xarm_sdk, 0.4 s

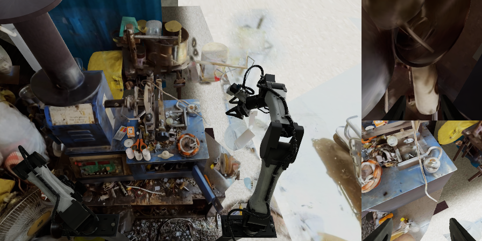R 469 -264 164, 26 71 -65, 94 -35 -1, 68. L 220 519 -243, 54 31 -78, 68 -71 19, 43. Camera -142 -29 933, 57 -1 -82, 0 -100 2
right.set_servo_cartesian([469.1, -264.4, 163.7, -179.5, -49.5, 69.2])
right.set_gripper_position(612)
left.set_servo_cartesian([219.9, 518.8, -243.3, 166.4, -36.7, 51.9])
left.set_gripper_position(387)

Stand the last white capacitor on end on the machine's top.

right.set_servo_cartesian([469.1, -264.4, 163.7, -179.5, -49.5, 69.1])
right.set_gripper_position(610)
left.set_servo_cartesian([230.3, 518.9, -251.5, 162.9, -39.9, 50.5])
left.set_gripper_position(380)
